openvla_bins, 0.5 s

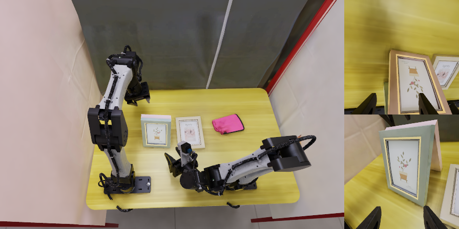R 0 159 863, -59 -54 60, 80 -33 50, 53. L -132 -55 918, 19 49 85, 96 -26 -6, 53. Camera 944, 1 -48 -88

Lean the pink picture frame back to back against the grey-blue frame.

128 128 128 128 128 128 145 128 128 128 128 128 128 146
